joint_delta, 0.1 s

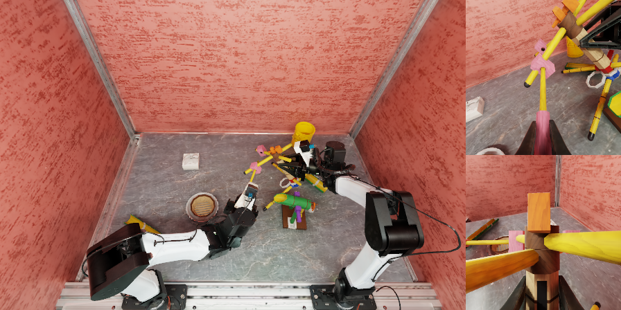R joints 2 100 57 21 -68 -18, 409 -130 199, 31 94 -16, 95 -32 -4, 28. L joints -63 85 39 25 -45 -2, 282 8 184, 93 -28 -24, -33 -92 -21, 14. Camera -116 61 883, 63 -1 -77, 0 -100 1

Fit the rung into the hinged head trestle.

R500500500500500500472 L504508503511501508497
